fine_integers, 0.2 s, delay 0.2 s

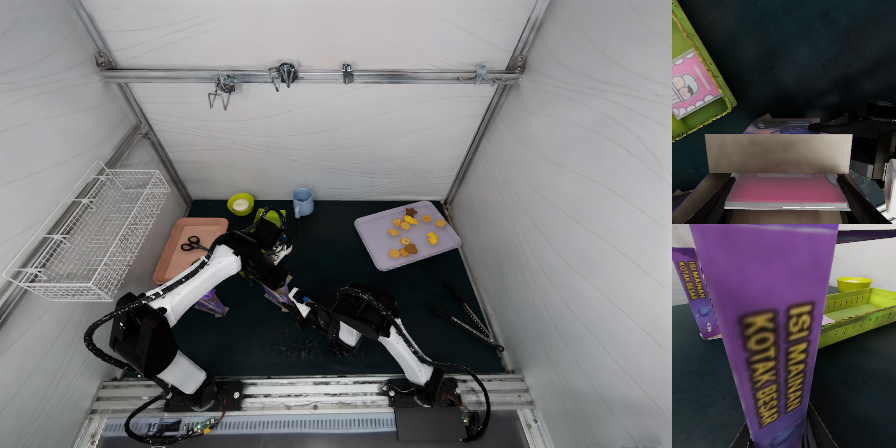R 264 97 46, 54 83 -12, 84 -54 0, 26. L 292 133 155, 20 -12 -97, -55 -83 -1, 72. Camera -125 -41 927, 63 -2 -78, -2 -100 1
26363,9703,4569,-17329,-9401,-15305,2613,29206,13330,15486,29308,-8853,3510,7179

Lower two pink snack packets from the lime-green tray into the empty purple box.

26372,9700,4573,-17338,-9374,-15296,2073,28895,13412,14146,29419,-8882,3122,6842
